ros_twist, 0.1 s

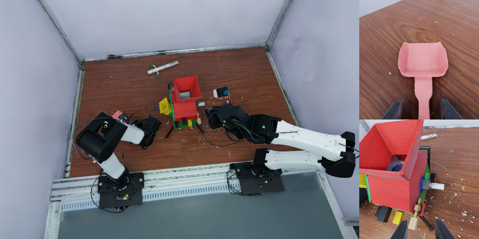R 197 -100 231, 77 35 -54, 28 -94 -21, 28. L 264 285 18, 63 61 -48, 69 -73 -2, 41. Camera -199 45 936, 46 -2 -89, -9 -100 -2

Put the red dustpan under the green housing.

right_twist: {linear: {x: 0.000, y: 0.000, z: 0.000}, angular: {x: 0.00, y: 0.00, z: 0.00}}
right_gripper: {position: 0.028}
left_twist: {linear: {x: 0.004, y: 0.003, z: -0.001}, angular: {x: 0.00, y: 0.00, z: 0.00}}
left_gripper: {position: 0.041}
